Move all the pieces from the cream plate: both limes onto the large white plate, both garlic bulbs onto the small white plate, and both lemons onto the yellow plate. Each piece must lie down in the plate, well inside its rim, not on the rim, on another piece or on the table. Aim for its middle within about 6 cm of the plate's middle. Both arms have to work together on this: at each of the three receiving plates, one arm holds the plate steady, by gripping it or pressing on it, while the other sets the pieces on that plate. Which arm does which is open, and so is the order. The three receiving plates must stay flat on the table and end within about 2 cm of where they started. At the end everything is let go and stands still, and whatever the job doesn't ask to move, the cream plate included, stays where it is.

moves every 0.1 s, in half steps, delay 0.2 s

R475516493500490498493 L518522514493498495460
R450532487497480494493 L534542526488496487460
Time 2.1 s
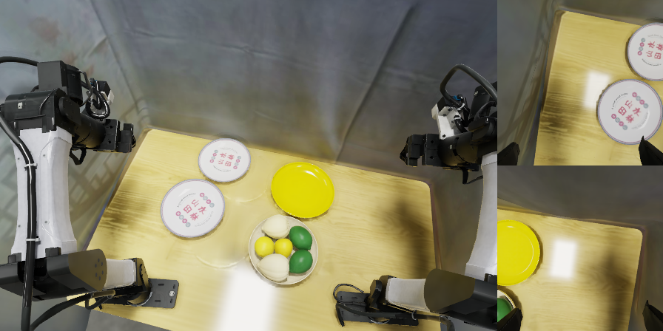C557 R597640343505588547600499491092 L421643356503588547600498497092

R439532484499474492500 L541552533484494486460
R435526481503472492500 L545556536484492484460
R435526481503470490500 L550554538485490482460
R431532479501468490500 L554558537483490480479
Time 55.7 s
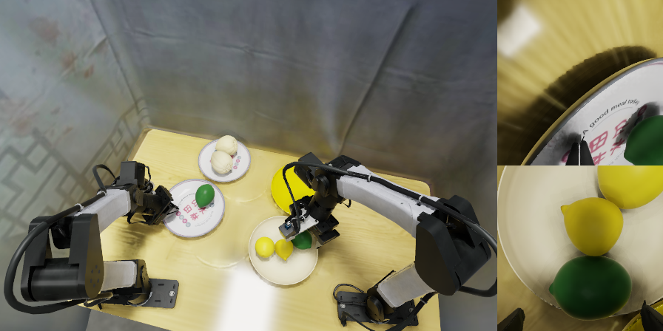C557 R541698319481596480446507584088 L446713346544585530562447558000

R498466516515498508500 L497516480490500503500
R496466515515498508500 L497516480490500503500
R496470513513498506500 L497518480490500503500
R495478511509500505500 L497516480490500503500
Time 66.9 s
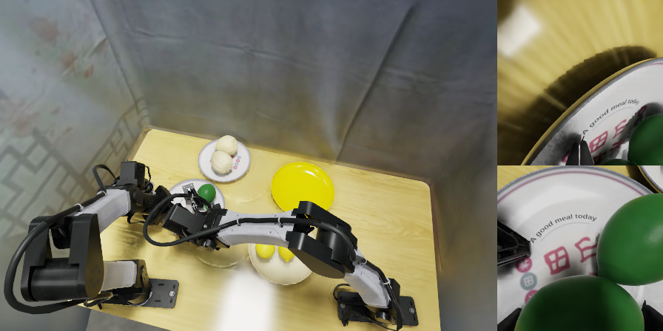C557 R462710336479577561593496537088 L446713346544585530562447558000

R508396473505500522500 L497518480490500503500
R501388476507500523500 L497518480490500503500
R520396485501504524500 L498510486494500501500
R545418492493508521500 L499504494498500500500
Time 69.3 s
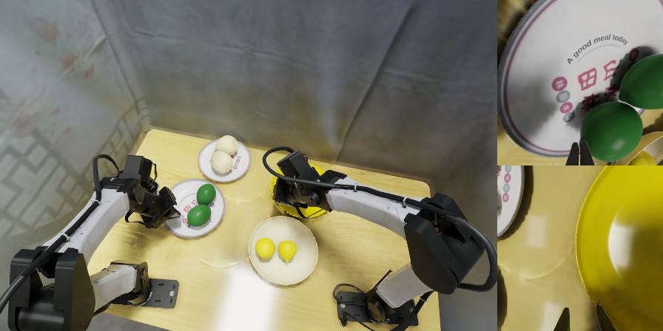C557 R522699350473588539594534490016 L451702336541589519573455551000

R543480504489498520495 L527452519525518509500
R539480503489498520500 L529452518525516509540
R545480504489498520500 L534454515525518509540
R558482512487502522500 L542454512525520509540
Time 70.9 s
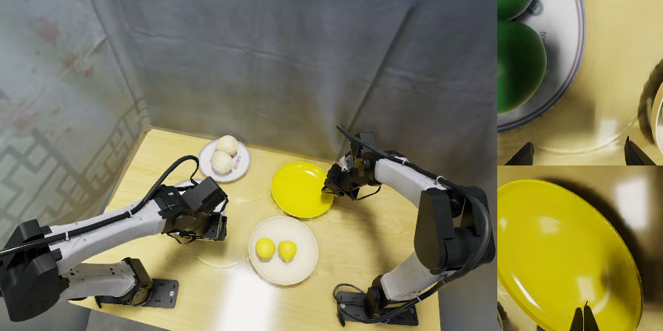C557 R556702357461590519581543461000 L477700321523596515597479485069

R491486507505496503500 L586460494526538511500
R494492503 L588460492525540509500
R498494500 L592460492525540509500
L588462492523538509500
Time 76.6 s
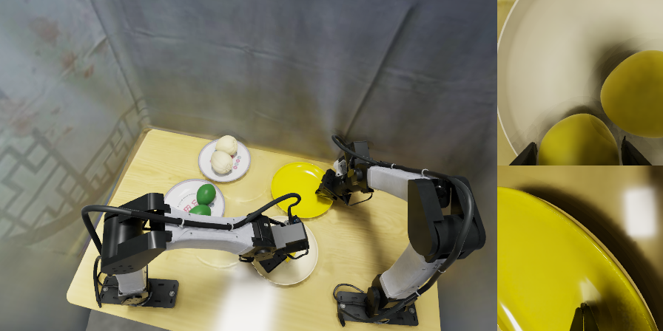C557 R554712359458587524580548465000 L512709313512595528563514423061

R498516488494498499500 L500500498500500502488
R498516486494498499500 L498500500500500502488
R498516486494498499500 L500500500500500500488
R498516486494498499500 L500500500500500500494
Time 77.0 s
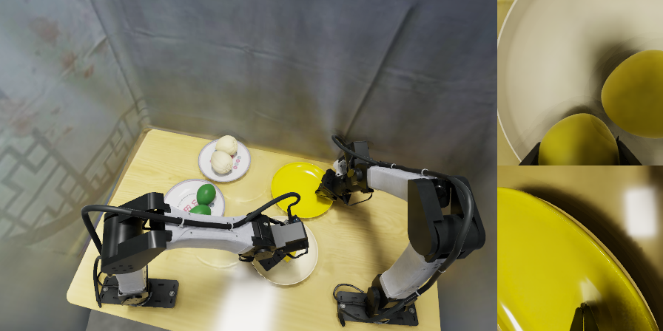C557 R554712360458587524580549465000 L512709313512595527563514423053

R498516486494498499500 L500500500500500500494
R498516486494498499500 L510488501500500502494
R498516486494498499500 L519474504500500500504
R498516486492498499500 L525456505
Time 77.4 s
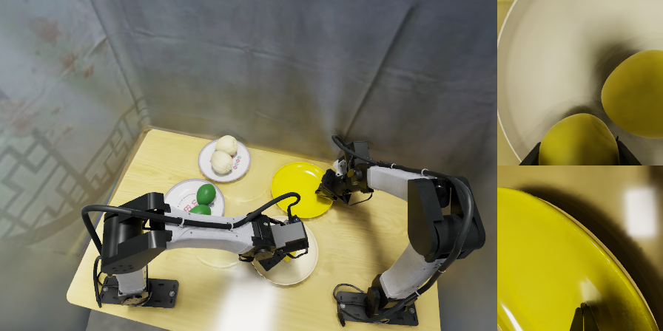C557 R554712360458587524580549465000 L512709313512595527563514423052

R498516486494498499500 L527444506501500494500
R498516488494498499500 L529442506503500492500
R498516486494498499500 L525446505503500490500
R498516486494498499500 L523452505503500490500
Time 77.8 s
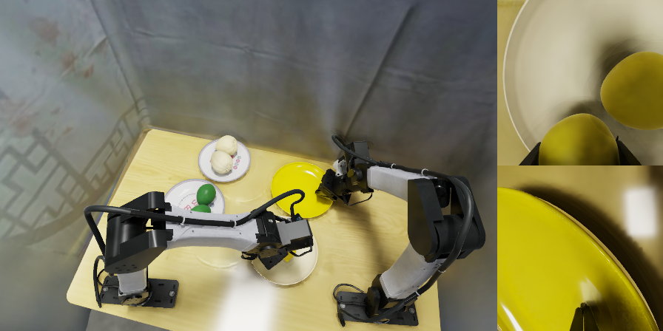C557 R554712360458587524580549465000 L513705313508596527562516423052

R498516486494498499500 L521454505503500490500
R498516486494498499500 L521452505503500490500
R498518486494498499500 L521450503503500490500
R500516486494498499500 L521450505502500488500
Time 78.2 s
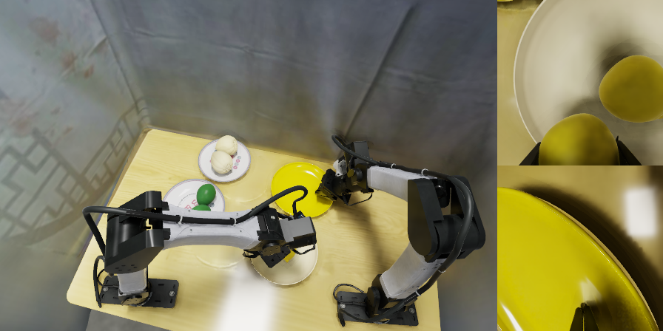C557 R554712360458587524580549465000 L513702314508596526562516423052

R500518486494498499500 L521450505504500487500
R500516488494498499500 L519454504502500488500
R500516488494498499500 L519456504504500487500
R500516488494498499500 L519460505504500487500
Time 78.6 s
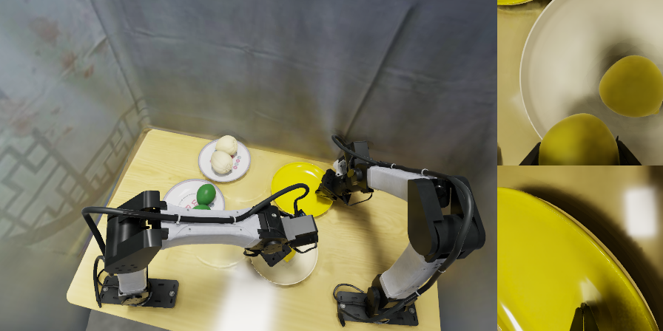C557 R554712360458587524580549465000 L513700314507596526562517423052

R500518488494498499500 L519460504504500487500
R500518486494498499500 L519460504504500487500
R500516488494500499500 L519460504504500487500
R500518486494498499500 L515466504502500488500
R500518488494498499500 L508476503503500492500
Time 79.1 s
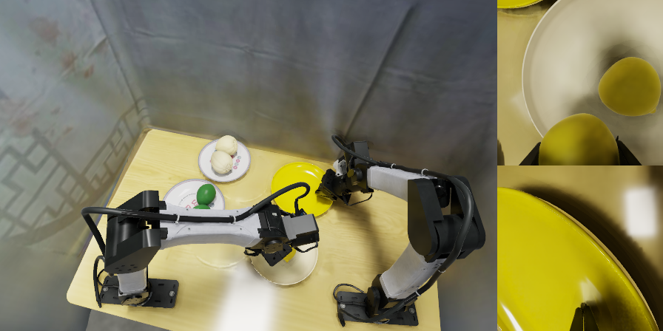C557 R554712360458587524580549465000 L514699314507596526562516423052

R500518486494498499500 L504488501
R500518488494498499500
R500518488494500499500
R500518486494498499500
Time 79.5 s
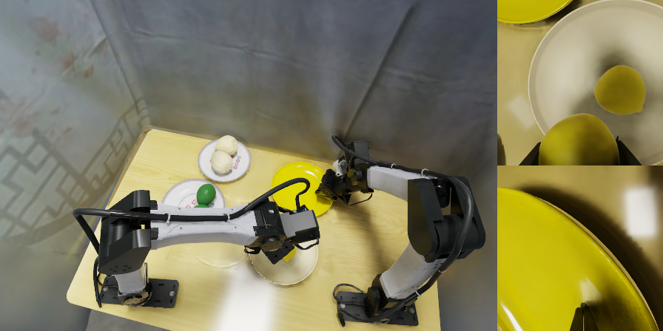C557 R554712360458587524580549465000 L516695314512595527563514423052

R500518486492498499500
R500516486492498499500 L508500531500502498500
R500516486494498499500 L518502558499502494500
R500516488494498497500 L525504579499504492500
R500518486494500497500 L531514581497508492500
R500516488494498499500 L533524576495510497500
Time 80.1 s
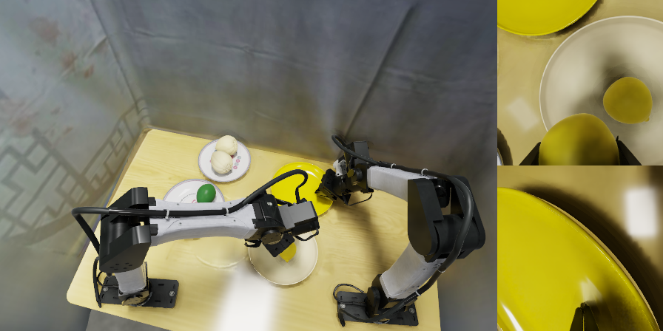C557 R554712360457587524580549465000 L517693320515595529564513424052

R500516486492498499500 L530532573492512497500
R498516486492498499500 L525530551492512499500
R500516486494498499500 L525528553492512497500
R500516486494498499500 L532526558493512495500
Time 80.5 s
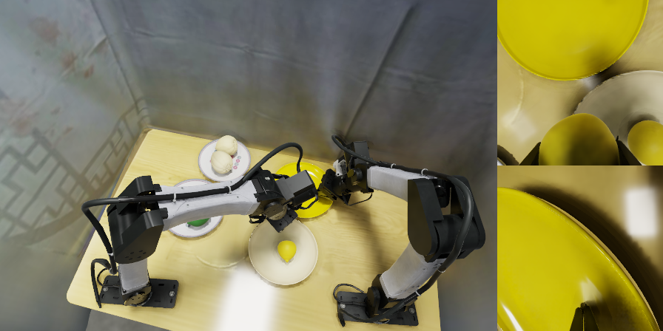C557 R554712360457587524580549465000 L521692334520593530564511424052

R500516486494498499500 L536528574493510493500
R500516486494498499500 L525530553492510497500
R500516486494498497500 L527534553491512495500
R500518486494498497500 L532536558491512493500
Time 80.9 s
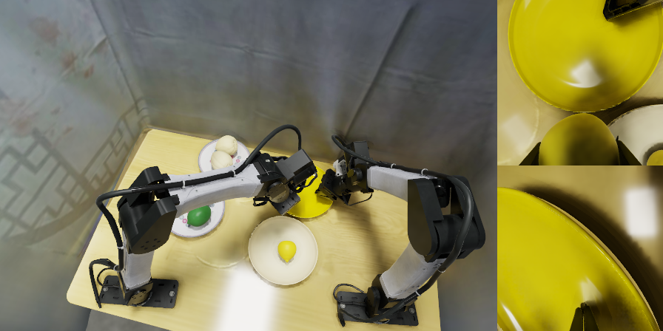C557 R554712360457587524580549465000 L524692344524592530563509423052

R500516486494498499500 L536538572491510491500
R498516486492498499500 L527540553491510495500
R498516486492498499500 L529552547491510495500
R500516486494498499500 L532560542491512493500
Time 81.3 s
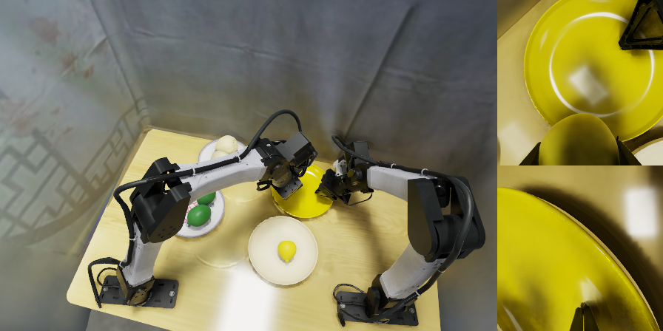C557 R554712360457587524580549465000 L528693356528591529562506422052

R500516486494498499500 L530566542491510493500
R500516486494498499500 L521566535489508495500
R500516486494498499500 L517552522491508495500
R500516486494498499500 L518550512492506497500
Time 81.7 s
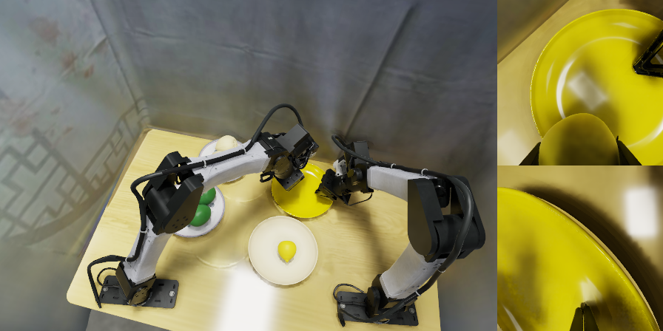C557 R554712360457587524580549465000 L532697364532590528560504420052

R500518486494498497500 L515550506494506497500
R500518486494498497500 L513556504492506499500
R500516486494498499500 L508558499492504501500
R498516486492498499500 L504560499490504501500
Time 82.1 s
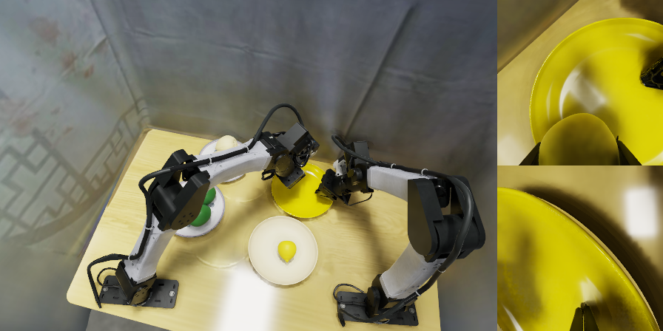C557 R554712360457587524580549465000 L534700368535590527559502419052

R498516486492498499500 L504558499490504501500
R500516486494498499500 L502562498490504503500
R500516486494498499500 L499558496490502503500
R500516486494498499500 L499552496490502501500
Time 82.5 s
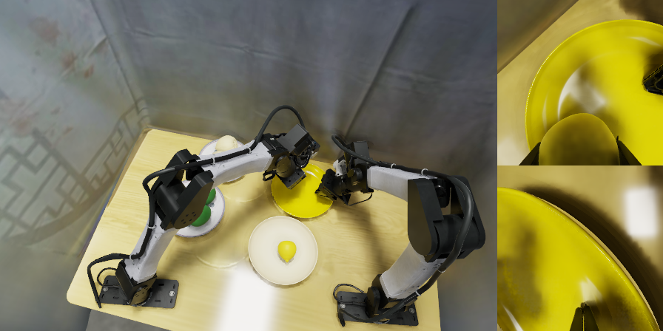C557 R554712360457587524580549465000 L535703369535589527558502419052

R500516486494498499500 L497548496492502501500
R500516486494498499500 L497548494490502501514
R500516486494498499500 L493550491490502503514
R500518486494498497500 L493552491489502506509
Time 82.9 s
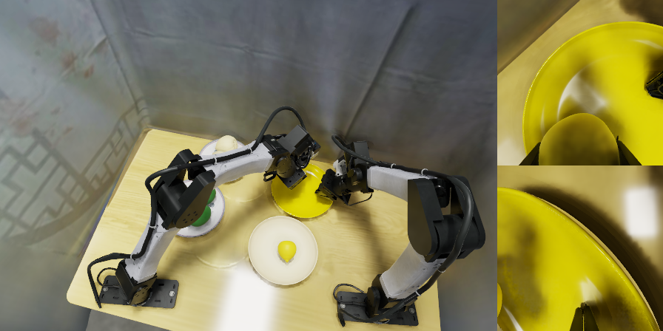C557 R554712360457587524580549465000 L536704369536589528558502419052

R500518486494498497500 L491552491489502506500
R500516486494498499500 L490548489491502505500
R498516486492498499500 L493532491492502503500
R500516486492498499500 L497514494
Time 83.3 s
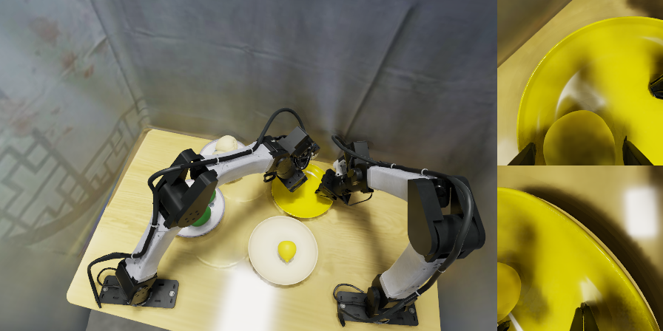C557 R554712360457587524580549465000 L536707369536590526558500418065

R500516488494498499500 L502504498
R500516486494498499500
R500516486494498499500
R500516486494498499500
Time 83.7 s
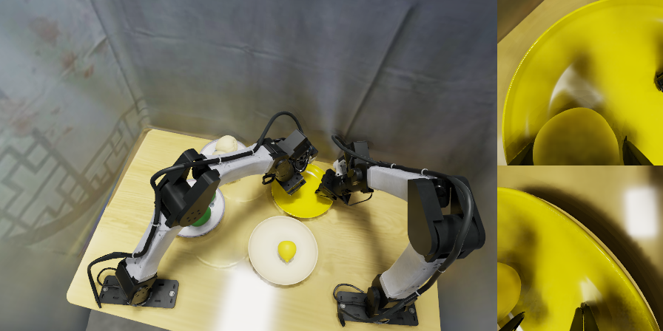C557 R554712360457587524580549465000 L535710368535591523557499418065

R500518486494498497500
R500518486494500497500
R500516486494498499500
R498516486492498499500
R498516486492498499500
R500516486494498499500
R500516486494498499500
R500516486494498499500
R500516486494498499500 L503480504504500497500
R500516486494498499500 L505458505507500493500
R500516486494498499500 L507424507510500486500
R500518486494498497500 L509390509516500482500
R500518486494498497500 L502380482514496484500
R500516486494500499500 L494384452512490486500
R500516486492498499500 L486408439507488491500
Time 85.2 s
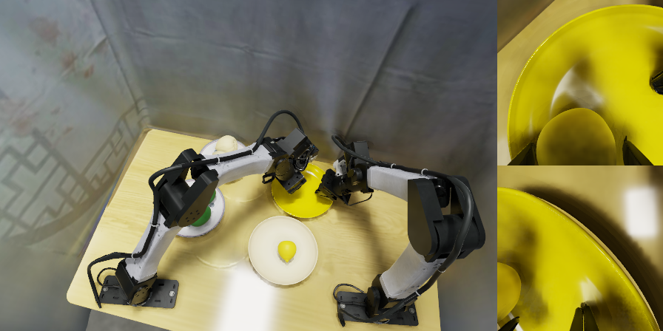C557 R554712360457587524580549465000 L536706369537589525557499418065

R498516486492498499500 L487438423503484495505
R500516486494498499500 L485458417502480498505
R500516486494498499500 L478466416502478500500
R500516486494498499500 L480464416504476497500
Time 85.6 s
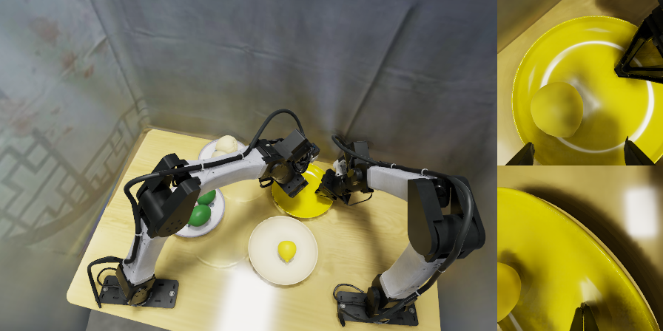C557 R554712360457587524580549465000 L534698359539588527559498420069

R500516486492498499500 L479462420505474495500
R500516486492498499500 L481462422505474495500
R500516486494498497500 L482464424505472495500
R500516488494498497500 L480466424503472495500
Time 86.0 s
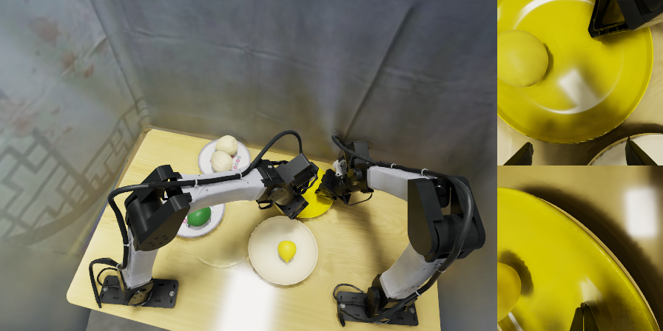C557 R554712360457587524580549465000 L531699344534590528565499424070

R500516488494498497500 L475470423503472495500
R498516486494498499500 L475470423503472495500
R500516486492498499500 L475472423503472495500
R500516486492498499500 L476472429503474495500
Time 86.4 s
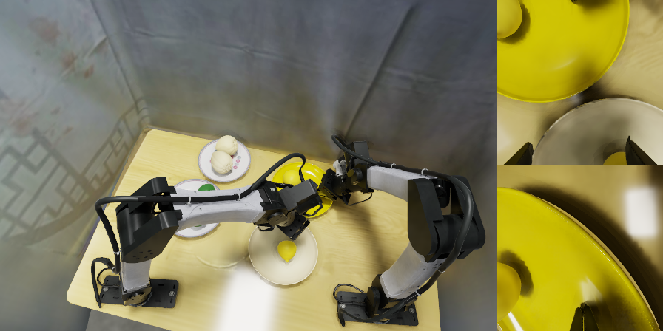C557 R554712360457587524580549465000 L529699331530591529571499429070

R498516486494498499500 L481470452505476493500
R500516486494498499500 L483470464505478493500
R500516486494498499500 L484470468507480493500
R500516486494498499500 L483470466505484495500
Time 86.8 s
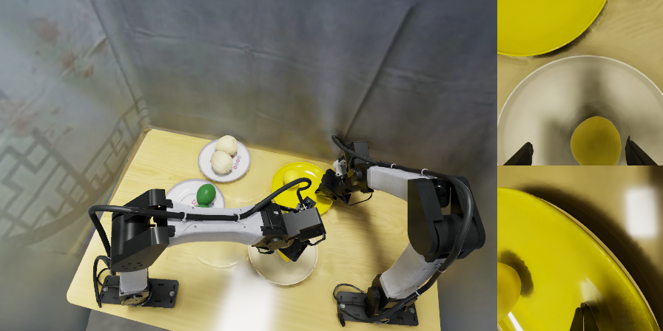C557 R554712360457587524580549465000 L527700317526592530577500436070

R500516486492498499500 L486470470505486493500
R500518486492498499500 L487470478505486493500
R500516486494498497500 L488470484507488493500
R500516486494500497500 L488470484507490493500
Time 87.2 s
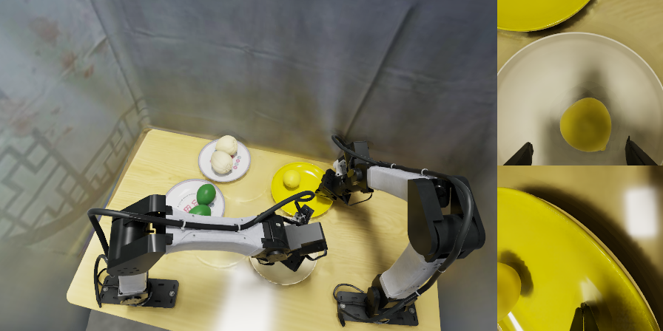C557 R554712360457587524580549465000 L526700312523592531580500440070

R500516486494498499500 L488470486507490493500
R498516486492498499500 L488470486505492495500
R498516486492498499500 L488470487505492495500
R500516486494498499500 L491468491505494493500
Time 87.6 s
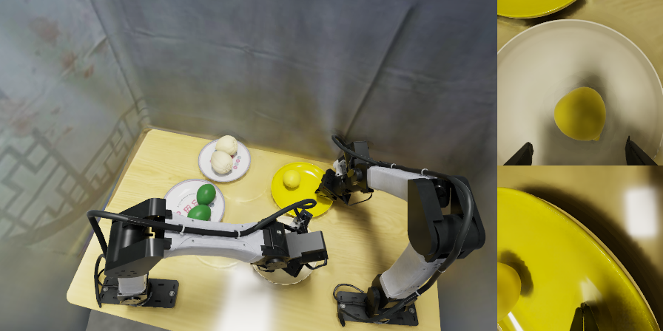C557 R554712360457587524580549465000 L525700309522592532582500443070

R500516486494498499500 L495468497507494493500
R500516486494498499500 L494468501507494493500
R500518486492498499500 L494468501507496493500
R500516486494498499500 L494468501507496493500
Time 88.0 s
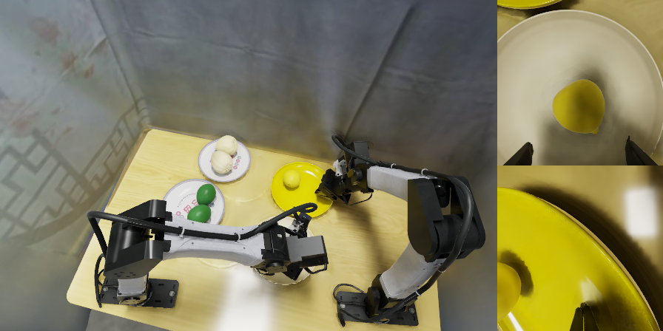C557 R554712360457587524580549465000 L524700307521592532583500444070

R500516486494498497500 L494468501507498493500
R500518486494500497500 L496474503505498495500
R500516486494498499500 L496486503
R500516486492498499500
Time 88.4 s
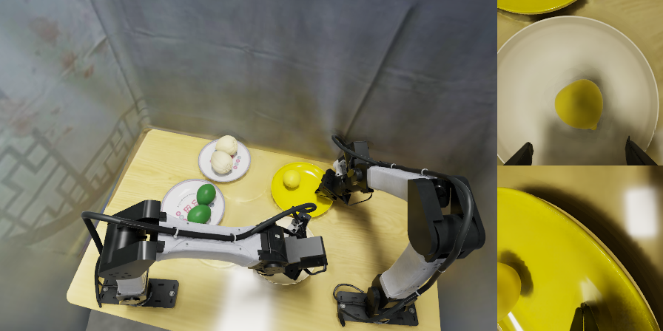C557 R554712360457587524580549465000 L524697307523591534583499445070

R498516486492498499500
R500516486494498499500
R500516486494498499500
R500516486494498499500
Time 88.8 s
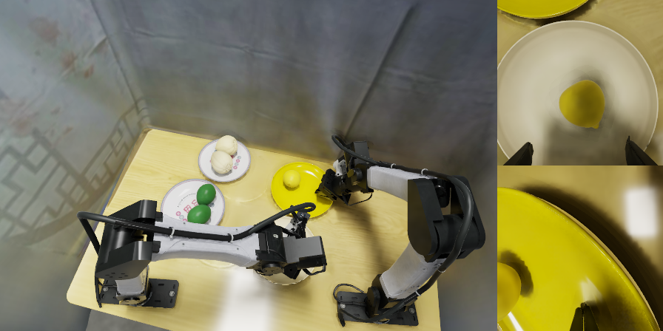C557 R554712360457587524580549465000 L524696307523591536584500446070

R500516486494498499500 L510526511
R500518486494498497500 L517552524
R500516486494498497500 L518572530
R500516486492498499500 L509592533499502510500
R498516486492498499500 L502586526498502512500
R500516486494498499500 L499572520497502510500
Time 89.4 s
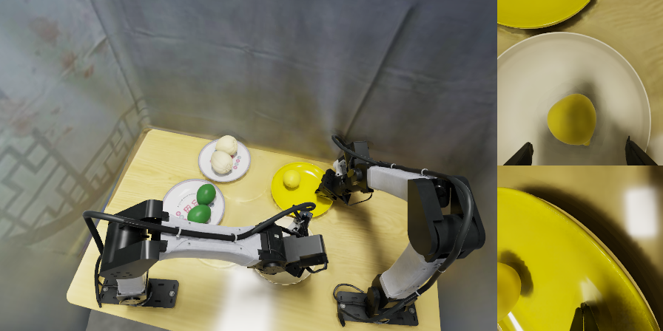C557 R554712360457587524580549465000 L527698309528589536584496446070

R500516486494498499500 L498556514497502508500
R500516486494498499500 L498548512497502508500
R500516486492498499500 L495542509495502509500
R500516486494498499500 L495538507495502507500
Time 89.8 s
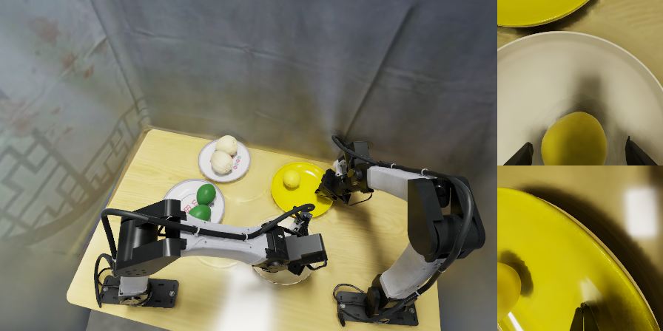C557 R554712360457587524580549465000 L529707312526589537584498446070

R500516488494498497500 L497534506495502507500
R500518486494500497500 L495534505495502507500
R500516486494498499500 L494534503495502507500
R500516486492498499500 L494534503495502507500
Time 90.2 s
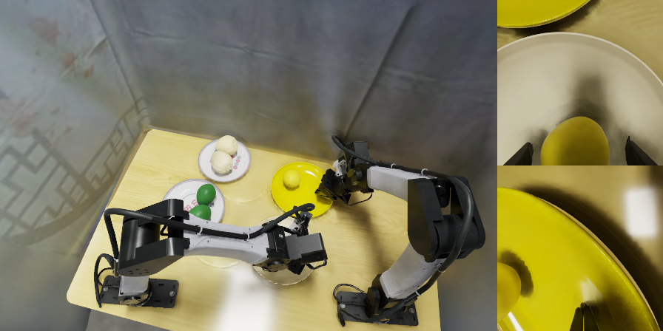C557 R554712360457587524580549465000 L529708313526589537584498446070

R498516486492498499500 L494528501497502506494
R500516486494498499500 L498516500496502503494
R500516486494498499500 L502504500498502500488
R500516486492498499500 L500502500500500500488
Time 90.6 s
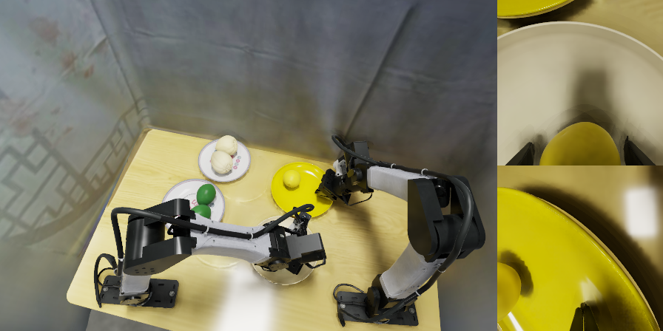C557 R554712360457587524580549465000 L528712313524590536584500446066

R500516486492498499500 L500500500500500500488
R500516488494498497500 L500500500500500500488
R500516488494500497500 L500500500500500500488
R500516486494498499500 L500500500500500500488
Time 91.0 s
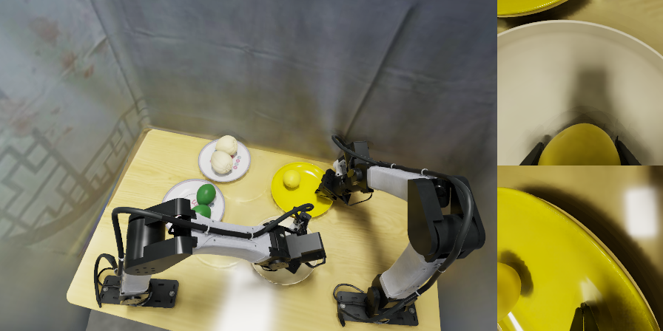C557 R554712360457587524580549465000 L528712313524591535584499445051

R500516486494498499500 L500500500500500500488
R500516486492498499500 L500500500500500500494
R500516486492498499500 L500500500500500500494
R500516486494498499500 L506488501500500500494
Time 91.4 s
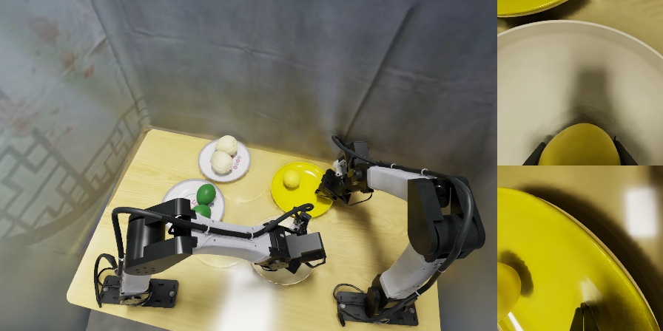C557 R554712360457587524580549465000 L528712313524591535584499445048

R500516488494498499500 L515474504500500500504
R500516486494498497500 L517446504
R500516486494498497500 L523420505
R500516486494498499500 L527412506503500492500
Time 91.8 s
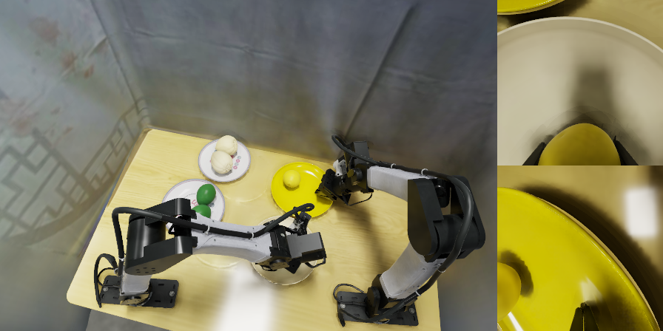C557 R554712360457587524580549465000 L527711313521591534584501445049

R500516486492498499500 L525414507502500488500
R500516486492498499500 L521430505502500488500
R500516486494498499500 L521440505502500486500
R500516486494498499500 L519444505502500486500
